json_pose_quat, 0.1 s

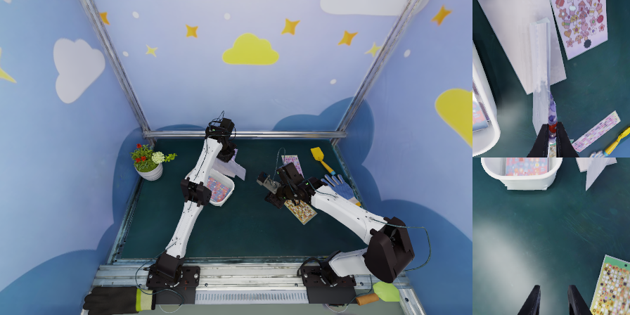R 276 -83 142, 31 42 -85, 80 -60 0, 29. L 502 90 131, 24 -20 -95, 77 -56 31, 9. Camera -123 65 893, 64 -1 -77, 0 -100 1
{"right": {"position": [0.276, -0.083, 0.142], "rotation": [0.124, -0.860, -0.432, -0.242], "gripper": 0.029}, "left": {"position": [0.502, 0.090, 0.131], "rotation": [0.146, 0.881, 0.446, 0.065], "gripper": 0.009}}

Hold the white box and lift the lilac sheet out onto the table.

{"right": {"rotation": [0.124, -0.860, -0.432, -0.243], "gripper": 0.028}, "left": {"position": [0.481, 0.094, 0.170], "rotation": [0.228, 0.865, 0.432, 0.113], "gripper": 0.002}}
